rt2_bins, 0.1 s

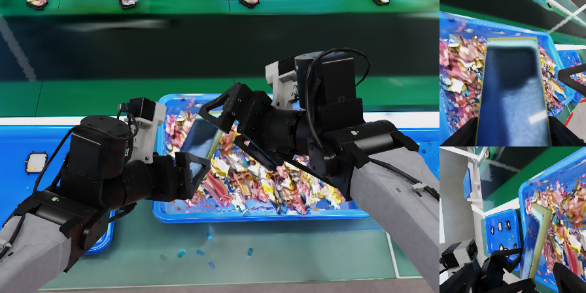R 325 -28 191, 44 69 -58, -10 -60 -79, 88. L 291 34 126, 52 -64 -56, -31 -75 58, 75. Camera 0 1 715, 48 -3 -88, -1 -100 3

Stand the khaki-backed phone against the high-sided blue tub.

0 130 129 125 125 130 128 95 129 128 131 127 126 128 162
